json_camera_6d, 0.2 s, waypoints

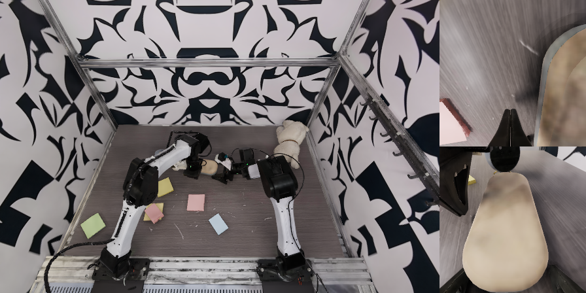R -19 118 1043, -90 9 42, 21 -76 61, 89. L -120 146 995, 0 65 76, 25 -74 63, 0. Camera 901, 0 -62 -78
{"right": {"position": [-0.019, 0.118, 1.043], "rotation": [-0.373, -0.642, -0.669, 0.207, -0.761, 0.615], "gripper": 0.089}, "left": {"position": [-0.120, 0.146, 0.995], "rotation": [-0.970, -0.186, 0.159, 0.245, -0.736, 0.631], "gripper": 0.000}}

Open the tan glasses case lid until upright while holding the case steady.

{"right": {"position": [-0.030, 0.121, 1.050], "rotation": [-0.389, -0.654, -0.649, 0.224, -0.750, 0.622], "gripper": 0.089}, "left": {"position": [-0.123, 0.152, 1.007], "rotation": [-0.970, -0.188, 0.156, 0.244, -0.717, 0.653], "gripper": 0.000}}
